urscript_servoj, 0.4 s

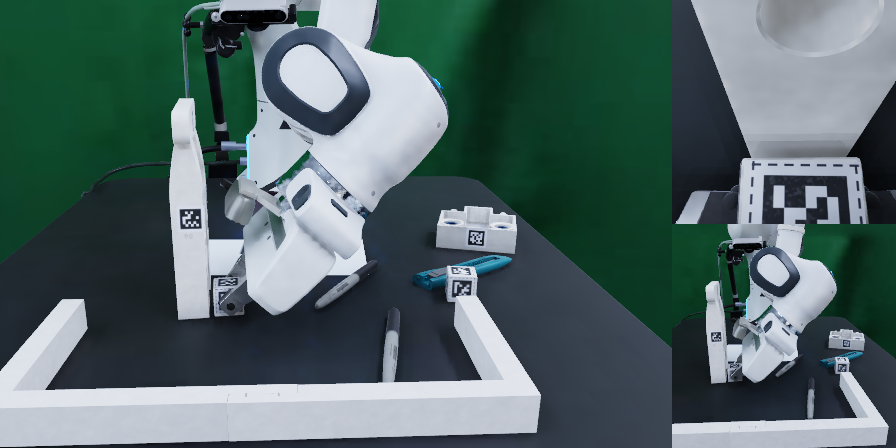R joints 30 36 -28 -133 -65 147 18, 461 -72 21, 5 -70 -71, -100 -7 -1, 29. Camera 1059 -27 279, -95 9 -30, 10 100 1
servoj([0.5199, 0.6285, -0.4834, -2.3246, -1.1286, 2.5703, 0.3174])
rq_move(162)

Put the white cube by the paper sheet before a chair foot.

servoj([0.5171, 0.6235, -0.4799, -2.3270, -1.1199, 2.5653, 0.3020])
rq_move(120)
